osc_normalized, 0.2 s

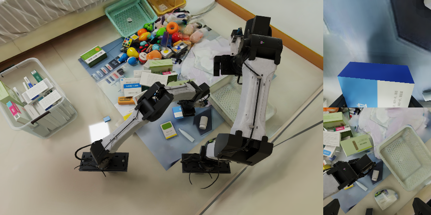R 277 -274 471, 48 -2 -88, -1 -100 2, 94. L 318 -158 56, 11 9 -99, -97 -22 -12, 69. Camera -165 -33 998, 47 1 -88, 2 -100 0

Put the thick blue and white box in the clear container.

[0.000, 0.000, 0.000, 0.000, 0.000, 0.000, -1.00, -0.010, 0.184, 0.230, -0.063, -0.057, 0.078, 0.38]
